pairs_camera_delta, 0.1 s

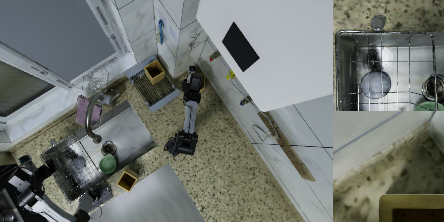R 140 -180 1413, 1 -48 88, 100 1 0, 40. L -614 273 1185, -24 -30 92, 85 -52 5, 95. Camera 1510, 0 -11 -99

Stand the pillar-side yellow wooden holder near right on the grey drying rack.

R: position x=+0 y=+0 z=+6 rotation rx=-1.1 ry=+0.2 rz=+0.9 grip=+1 | L: position x=+0 y=+0 z=+0
